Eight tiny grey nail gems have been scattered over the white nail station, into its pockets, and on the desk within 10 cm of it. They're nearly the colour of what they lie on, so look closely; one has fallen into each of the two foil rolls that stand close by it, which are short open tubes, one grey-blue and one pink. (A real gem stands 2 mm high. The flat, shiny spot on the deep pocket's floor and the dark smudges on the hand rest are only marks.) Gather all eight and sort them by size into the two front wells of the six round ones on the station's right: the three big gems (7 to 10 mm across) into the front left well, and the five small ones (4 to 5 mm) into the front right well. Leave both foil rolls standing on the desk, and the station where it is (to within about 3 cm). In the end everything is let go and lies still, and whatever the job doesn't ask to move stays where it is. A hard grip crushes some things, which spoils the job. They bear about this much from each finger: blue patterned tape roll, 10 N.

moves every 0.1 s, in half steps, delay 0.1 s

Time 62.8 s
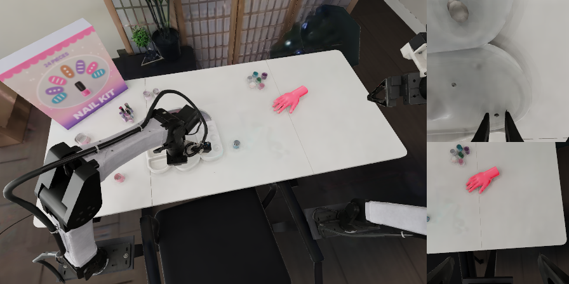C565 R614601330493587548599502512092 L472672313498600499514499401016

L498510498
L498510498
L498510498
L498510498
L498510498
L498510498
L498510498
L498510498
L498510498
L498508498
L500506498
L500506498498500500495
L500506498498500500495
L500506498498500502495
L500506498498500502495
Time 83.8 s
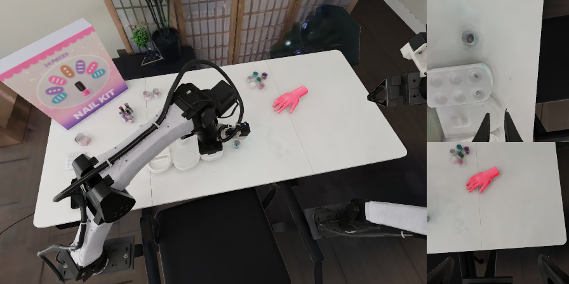C565 R614601330493587548599501512092 L504647306511599497513496401015

L497626474505496529500
L487626493504494517500
L480602500505494511500
L489566505506498503500
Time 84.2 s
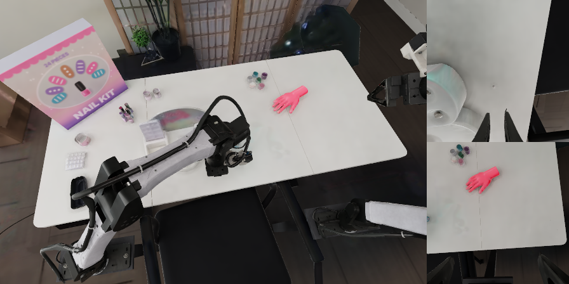C565 R614601330493587548599501512092 L504670302499600497514497401015

L491548505
L495522506
L495506506
L497496508
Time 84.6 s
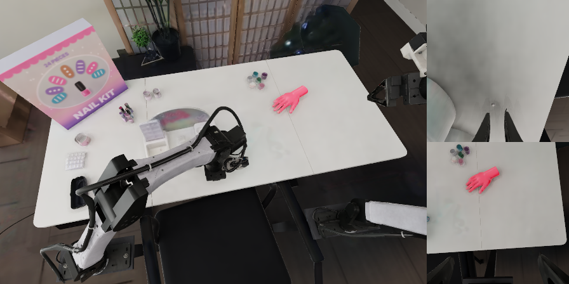C565 R614601330493587548599501512092 L503677301498600497514498401015

L499494508
L499494508
L499494508
L499494508
L502494504
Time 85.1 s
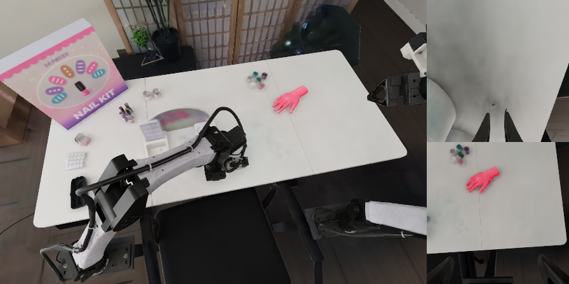C565 R614601330493587548599501512092 L503677302498600498514499401015

L502494502
L502494502
L502494502
L502494502
L502494502
L502494500
L502494500
L502494500
L502494500
L502494500
L506496505
L511498511
L511502511
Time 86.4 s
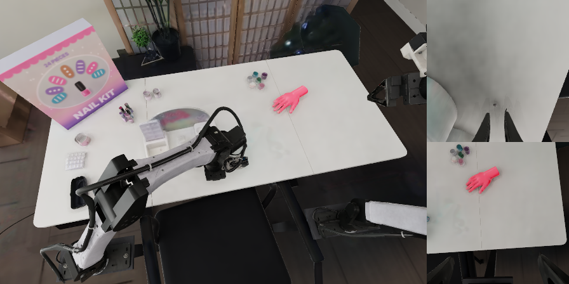C565 R614601330493587548599501512092 L503676302498600499514499401015

L511510507
L504524502
L500530500
L498536498
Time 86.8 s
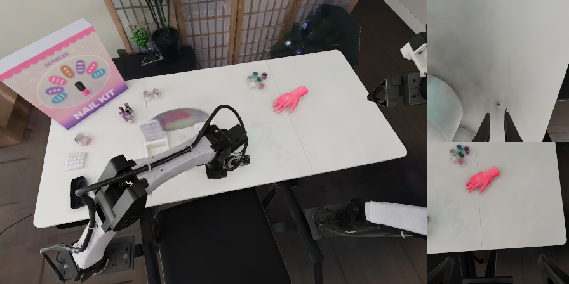C565 R614601330493587548599501512092 L505675303500600501514501401015

L493542493495500508500
L487542489493500509500
L487538491493500509500
L487538491493500509500
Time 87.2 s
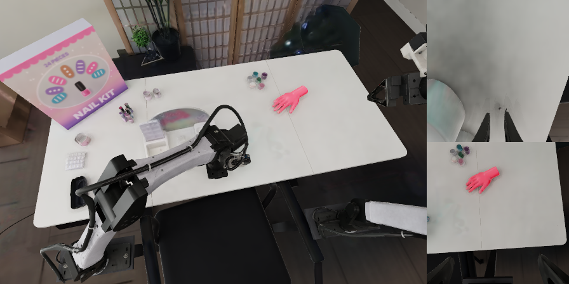C565 R614601330493587548599501512092 L505676304501600501514501401015

L489536491493500507500
L489536491493500507500
L489536491493500507500
L493532493493500507495
L495526493495500506495
L498512498498500502495
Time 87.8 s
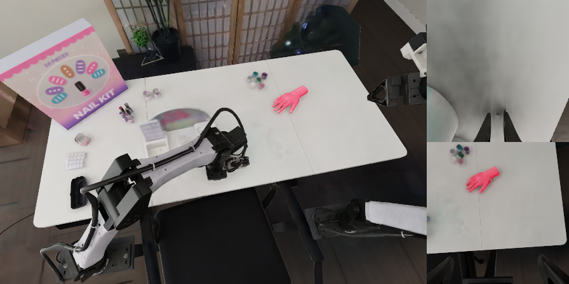C565 R614601330493587548599501512092 L504679303498600499514499401010

L498508498498500502495
L498508500500500502495
L498508500
L498508498
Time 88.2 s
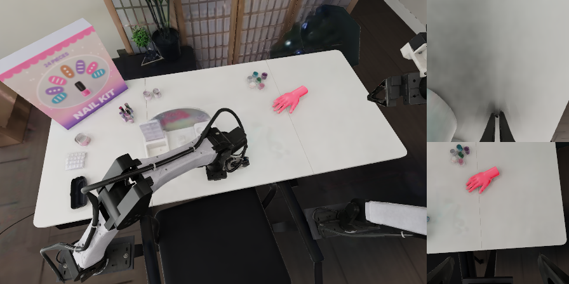C565 R614601330493587548599501512092 L504679303498600499514499401004

L496508500
L500490502500500502508
L502472504500500500500
L504468504
L504464502
L509464507505500494500
L511464509505500494500
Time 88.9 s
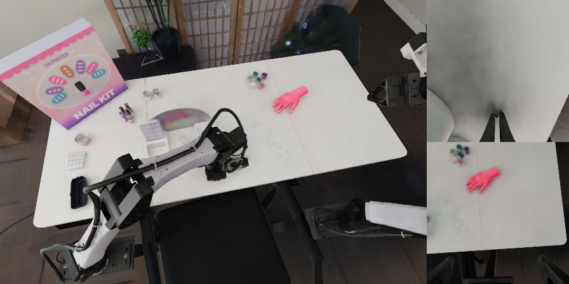C565 R614601330493587548599501512092 L503679302496600497514498401004

L511464509505500492500
L513466509507500493500
L513466509507500493500
L511468509505500492500
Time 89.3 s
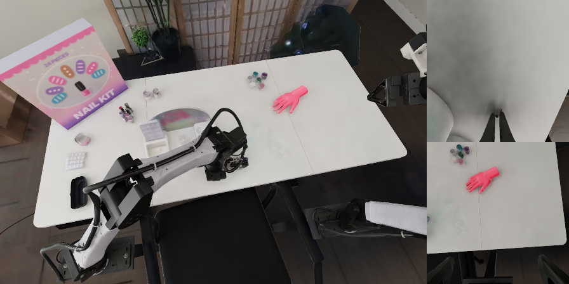C565 R614601330493587548599501512092 L503679302495600497514498401004

L511468509505500492500
L509470507505500494500
L508474505505500494500
L506478503
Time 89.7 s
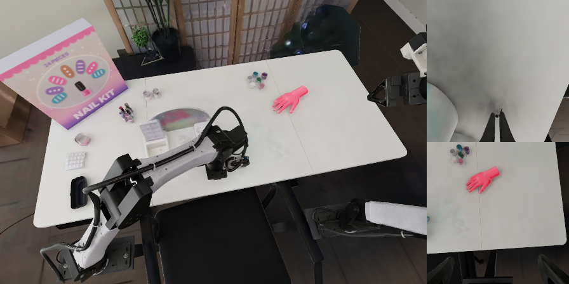C565 R614601330493587548599501512092 L504677303497600498514499401004

L504480502
L502484502
L500492500
hold
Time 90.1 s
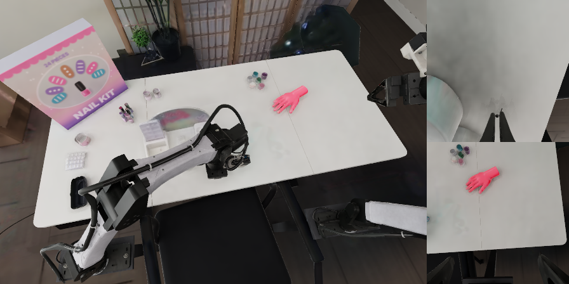C565 R614601330493587548599501512092 L504675303499600500514500401004

L498504498
L498504498
L496504498
L496504498
L498504498
hold
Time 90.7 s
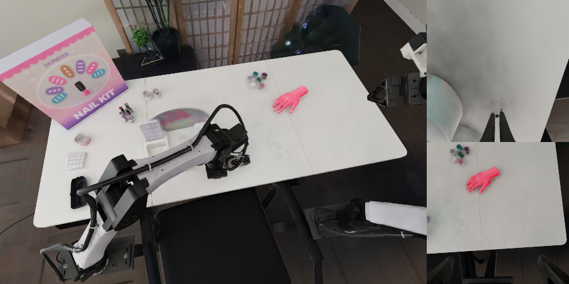C565 R614601330493587548599501512092 L504675303498600499514500401004

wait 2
L499478510
L500454518500500496500
L506438557503500486500
L509436595505500474500
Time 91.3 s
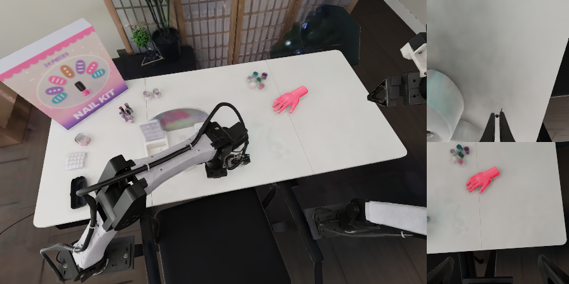C565 R614601330493587548599501512092 L504670305499600500514500401004

L506462601503500474500
L502500585498502480500
L503540551491506489500
L505556529486508495500
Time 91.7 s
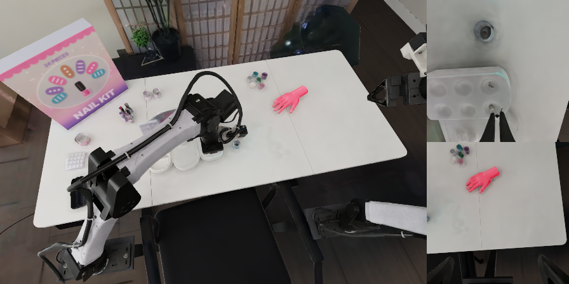C565 R614601330493587548599501512092 L503659321513599508518505402004

L511550513488508497500
L512536505490506497500
L508530501492504497500
L506530501492502499500
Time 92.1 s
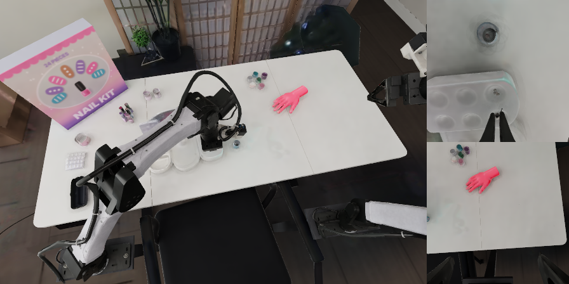C565 R614601330493587548599501512092 L504662323515599505515503401004

L504532500492502499500
L504532500492502499500
L502530500492500501500
L502520500
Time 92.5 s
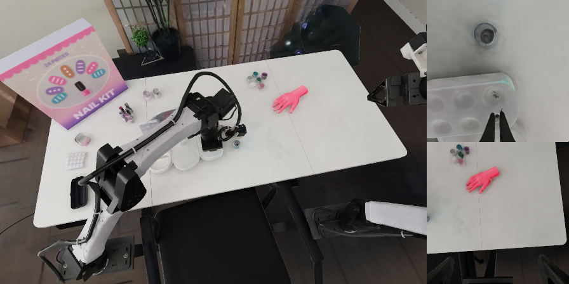C565 R614601330493587548599501512092 L504665323515599502515500401004

L502508500
hold
hold
hold
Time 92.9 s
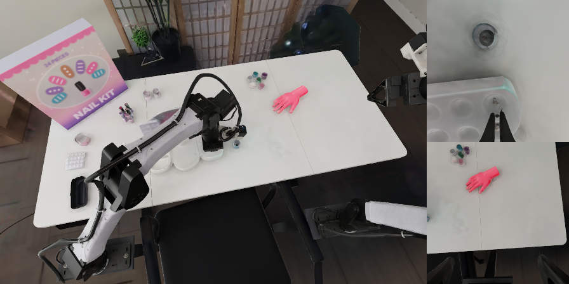C565 R614601330493587548599501512092 L505666324516599502515499401004

hold
hold
L494506501500500500504
L490510503
L488514501
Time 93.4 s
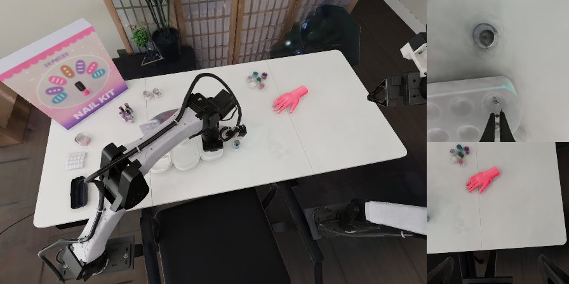C565 R614601330493587548599501512092 L505667324516599502515499401004

L490514499
R468522501494492499494 L498508496
R438544500490486499494 L501508494
R402576498482478496488 L501506494500502500514
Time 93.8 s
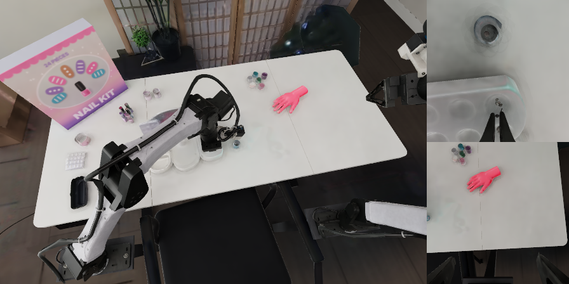C565 R608603331490588546598502518086 L504668324516599501515499401004

R386592497479478494488 L501504492500502500512
R378598496477478492488 L501492492500502500507
R380606498475482489488 L499478492
R382614498475482487488 L485438490500496500500
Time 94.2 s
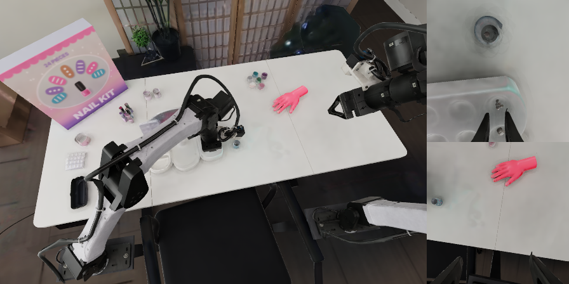C565 R586618330484593533593502538067 L503669324515599501515498401016

R384614498475482487488 L475402491504490496500
R386612497477480486493 L443380490509474491500
R384612496480480484500 L413358487512460485500
R382614494480478482500 L383354480514448483500
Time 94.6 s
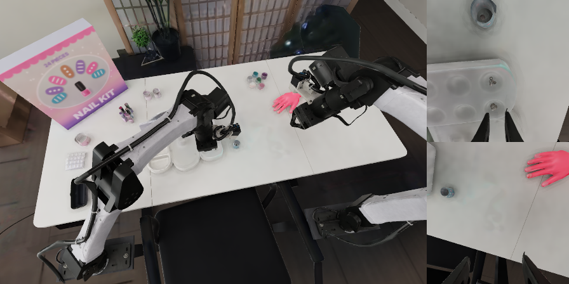C565 R564636330486597519585502552056 L495658321514599499524496403016

R382614496480476482500 L374370477514442483500
R377604504483476484500 L364400468509438487500
R372594511489476489500 L363420464509436489500
R378580510491476489500 L359428464511434489500
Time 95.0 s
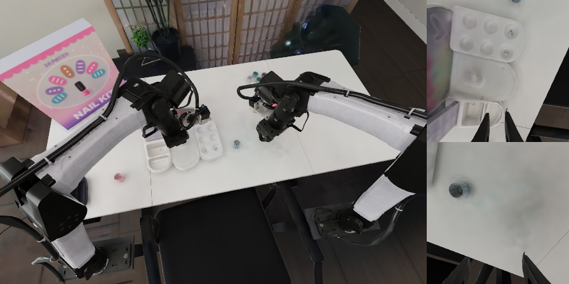C565 R544656329495600504576501565056 L473640318519598510552499415016

R389574507491478489500 L355430463513432489500
R413554505493482491500 L351432465515432491500
R433542503495484493500 L349436465515432493500
R460520502498490498500 L347442463515432495500
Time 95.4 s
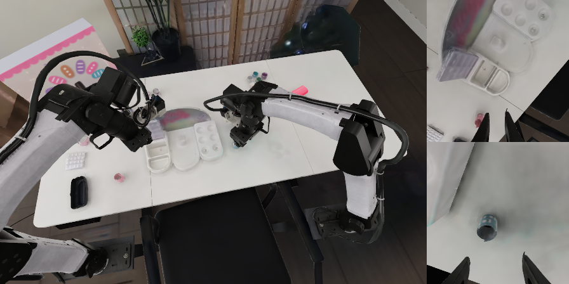C565 R529667330500600499569500572056 L448629313519595524579499438016

R478508502500494500500 L346448456512434497500
R490502499 L348450457512434499500
R492502501 L350450457512436499500
R492502499 L354450457512438501500
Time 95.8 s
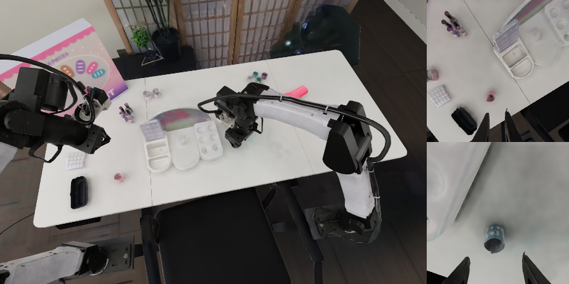C565 R527668330500600499568501573056 L422619308511593535596500471016

R492502499 L356446455512440501500
R494504497 L375438463514448503500
R496504498 L392430471516456504500
R498504498 L424434476516468504500
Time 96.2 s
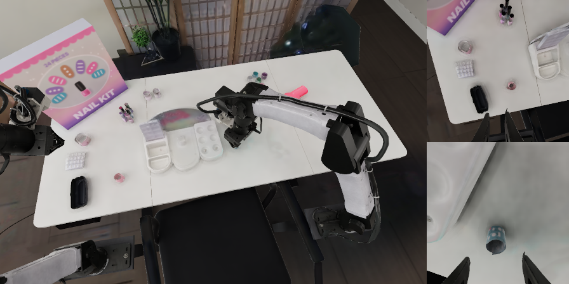C565 R526668330500600499567501574056 L399612302499592540600500504016

L446442480512476503500
L475464489508488503500
L490482495506496503500
L498496498
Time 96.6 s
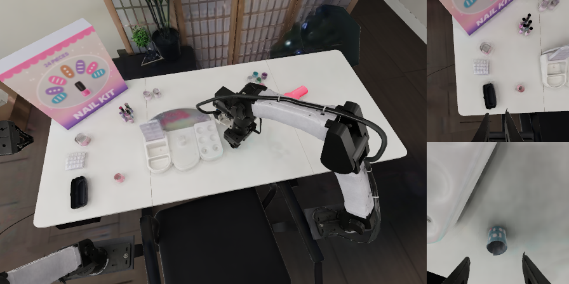C565 R526669330501600499567501574056 L392605300493590544599501513016

L500498496
L500496496
L500496498
L500496498
L500498498
hold
L500498496
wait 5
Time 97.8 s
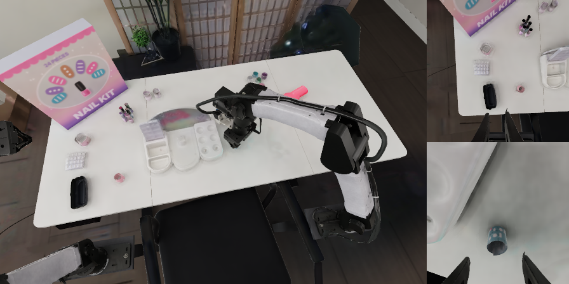C565 R526669330501600499567501574056 L392604299493589545599501514016

hold
hold
hold
hold
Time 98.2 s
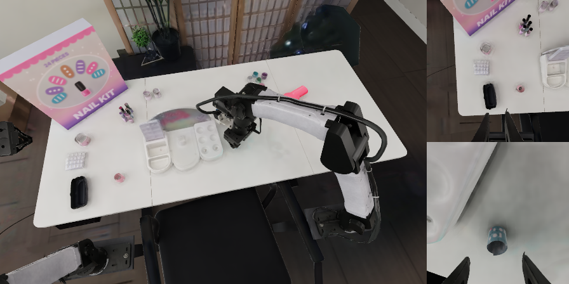C565 R526669330500600499567501574056 L392604299493589544599501514016

hold
R500506498
R501512494
R505522492
R505532492
R509536493
R509538493
R509538493498500496495
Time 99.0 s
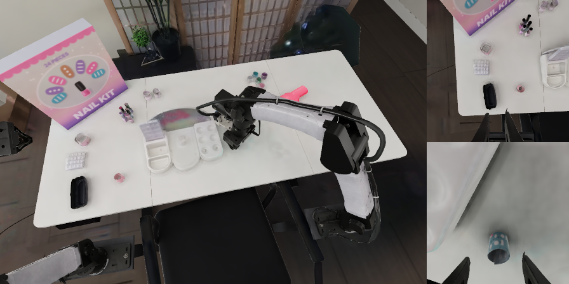C565 R525672330499600500567501574056 L392604299493589544599501514016

R509536493496500496495
R509528493496500496490
R511520493498500496491
R509516493498500496495
